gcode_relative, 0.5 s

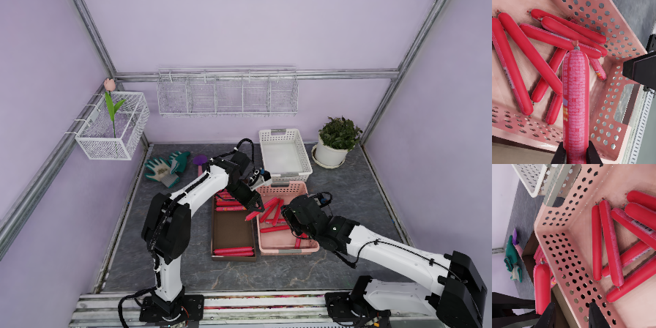R 268 -78 147, 68 32 -66, -48 -49 -73, 28. L 287 7 134, -21 -63 -74, -72 -41 55, 15. Camera -113 67 870, 64 -1 -77, -2 -100 0

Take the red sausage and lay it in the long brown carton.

T1 G91 G1 X2.3 Y14.6 Z7.0 A-9.8 B7.6 C2.9 S27.5
T2 G91 G1 X16.9 Y52.1 Z-21.4 A4.9 B-9.0 C-9.0 S10.2
